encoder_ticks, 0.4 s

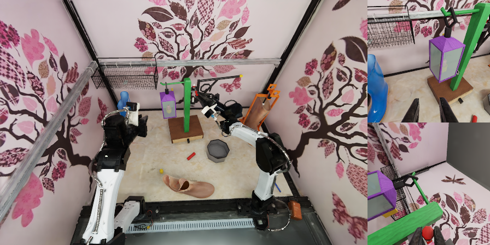R joints 22 109 79 67 -41 -50, 431 -13 433, 32 84 44, 7 -49 87, 12. L joints -3 55 71 -32 13 4, 311 248 412, 93 -27 -26, -28 -96 0, 26. Camera -137 84 911, 64 -3 -77, -4 -100 0
2294,3289,2948,2811,1578,1484,12,2015,2671,2858,1686,2196,2091,26

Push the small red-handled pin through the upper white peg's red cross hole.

2292,3299,2960,2807,1576,1492,0,2015,2671,2858,1686,2196,2091,27
